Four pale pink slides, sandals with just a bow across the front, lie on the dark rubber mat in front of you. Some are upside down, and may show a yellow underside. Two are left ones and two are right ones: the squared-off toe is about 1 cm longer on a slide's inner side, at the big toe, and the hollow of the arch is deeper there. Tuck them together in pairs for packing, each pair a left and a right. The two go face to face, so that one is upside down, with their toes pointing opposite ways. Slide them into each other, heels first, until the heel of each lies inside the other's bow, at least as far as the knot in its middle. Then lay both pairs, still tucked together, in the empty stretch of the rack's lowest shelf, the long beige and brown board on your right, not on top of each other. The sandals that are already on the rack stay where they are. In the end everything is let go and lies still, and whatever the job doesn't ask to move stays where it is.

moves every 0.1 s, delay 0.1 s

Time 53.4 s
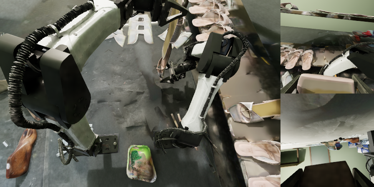C573 R533657329415552489506490401082 L536562342600508504504490401083

R496496501 L502505500
R496498500 L501503500
R496501499 L501503499
R496502499498502501490 L501503499
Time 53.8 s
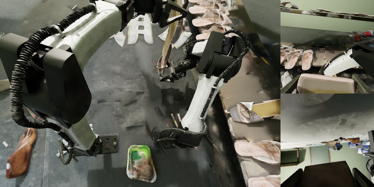C573 R533656329416553490506490401082 L536562342600508504505491401083

R496499500 L502506499
R497495501 L502508499
R497491502 L502510498
R497488502 L502510498
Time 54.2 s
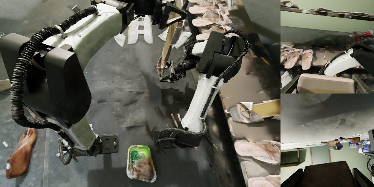C573 R533655329416553490505489401082 L536564342600508504505490401083

R498486501 L501512498
R498485500 L500512499
R499483499498501502490 L499513499
R499482499497501503490 L499513500
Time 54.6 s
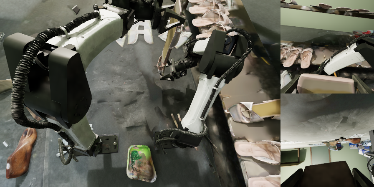C573 R533653330416554491505492400082 L536568342600508504505490401083

R499485498497501503490 L499509500
R499486500498501503490 L499509501
R499485501 L499508501
R500484502 L499509500500500500490
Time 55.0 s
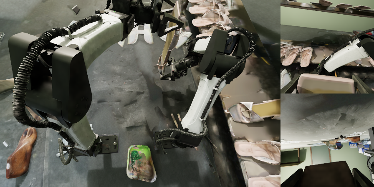C573 R533650330416553490505490401082 L536571342600508504505489401083

R500482503 L499511501
R500481504 L499512501
R501483504 L499511501
R501484504 L499509501
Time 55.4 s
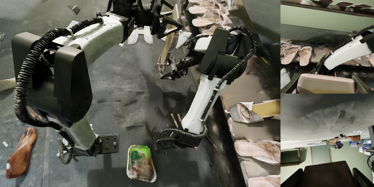C573 R533648330416553490504489401082 L536573341600508504505488401083

R500487503 L498506501
R500489503 L498503501
R500489503 L499503501
R500489503 L499503501
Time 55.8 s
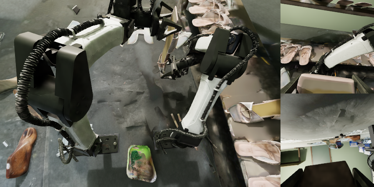C573 R533647330415553490504489401082 L536574341600508504505488401083

R500489503 L498503501
R500490503 L499503501
R500491503 L499502502
R500493502 L499502502
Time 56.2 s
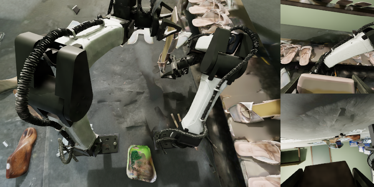C573 R533646330415552490504489401082 L536574341600508503504489401083

R500495501 L499503502
R500496501 L499503501
R500497501 L500503501
R500498501 L500503501
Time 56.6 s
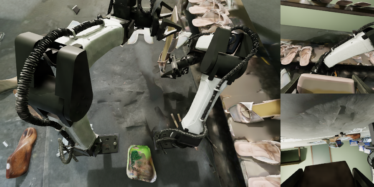C573 R533645330415551490504488401082 L536574341600507503504490401083

L500503500
L500503500
L500502500
L500502500
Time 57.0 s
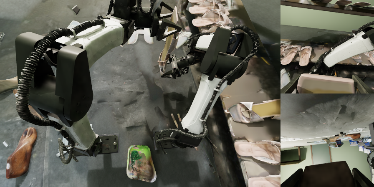C573 R533644331414551491504489401082 L536574341600507503503490401083

L500502501
L500502501
L500502501499500501514
L500502501499500501512
L500501501499500501511
hold
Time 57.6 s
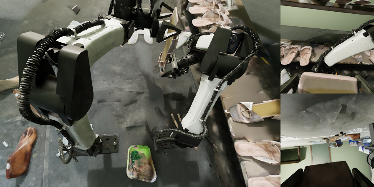C573 R533644331414551491505490401082 L536575341600508503503491400094

L500498500
L500497500
L493493500
L487491500
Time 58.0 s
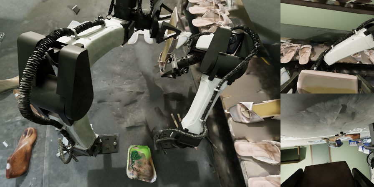C573 R533644331414551491505490401082 L536576341600509503504489401094

L476485500
L466478500
L453471499503500498500
R500501500500500500472 L448462494504501498500
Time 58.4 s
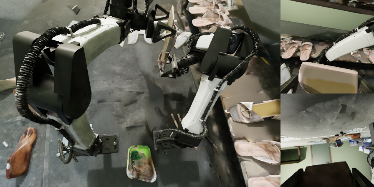C573 R533644331414551491504489401080 L531578343599510504506484401094

R505491503504499498474 L446458495505498498500
R510481506509498495475 L446456495505495498500
R521471507512496489475 L450458496505494498500
R531466506513495484490 L454462494503494498500
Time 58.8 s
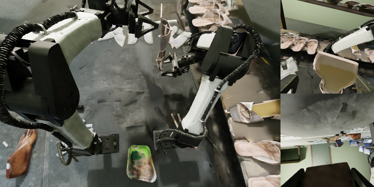C573 R533639332415553493505496400078 L511575348598512514516482403094

R545471501511494477490 L462466490502496498500
R553478496508492471490 L466467488502496497500
R557485493505490467490 L471468486502497497500
R559488493504489464490 L474469484502498497500
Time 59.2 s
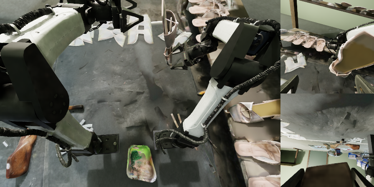C573 R546627335429571500511510401078 L499572350596512523525480405094

R558488495504487463490 L480473483502500497500
R557485497504487462490 L485476482501501497500
R557485500504486462490 L492478482501502497500
R557486502503486462490 L496478481501503497500
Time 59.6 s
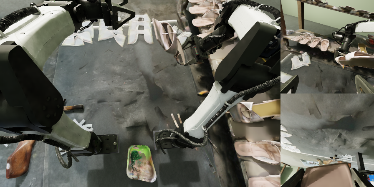C573 R560620336455589500527514405078 L494571351595513528530480407094

R558487504501486461490 L499477481502504497500
R560488506500486460490 L499477481502504498500
R563488507499486459490 L499477481503504498500
R565490508497486459490 L499476481503504497500
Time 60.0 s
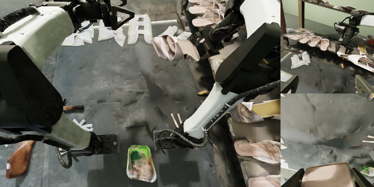C573 R575613339485599502543508410078 L493571350595513527530477407094

R567493508493486458490 L499476484505504498500
R569497510491486457490 L500484489504503498500
R572505509486487457490 L500493496
R574513509482488458490
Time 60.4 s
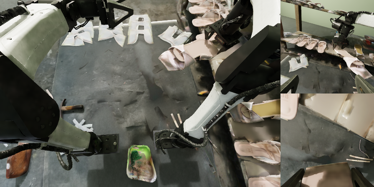C573 R588606341515599503554494416078 L493565346596510525527481406094

R581517510479489458490 L500502502
R586515510479490459490 L500502502
R591516507482493464490 L500503502
R595517504485495469490 L500502502
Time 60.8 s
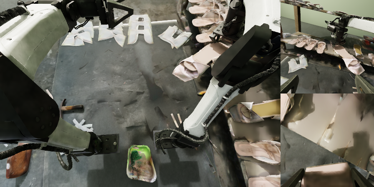C573 R607608342545589490559462429078 L493565346597509524526481405094

R596521499492498478490 L500502502
R593524498498500486490 L500502502
R589523500509499494490 L500502502
R586522504518498500490 L500502501
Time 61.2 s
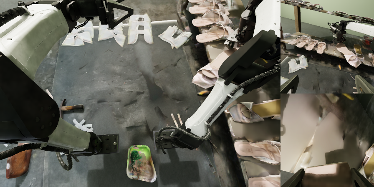C573 R631612338552585488556456430077 L493565346597509524526481405094

R579519510526496503490 L500502501
R574516516530494504490 L500502501
R567509523531491501490 L500502501
R562503529531490498490 L500502501
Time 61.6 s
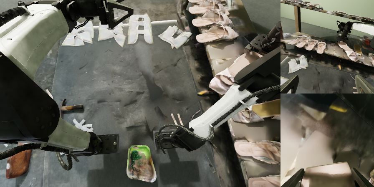C573 R651614334542590511561481423077 L493565346597509524526481405094

R557499534529491494490 L500502501
R554499536526492491490 L500502501
R547504534520495489490 L500502501
R542507532515497488490 L500501501
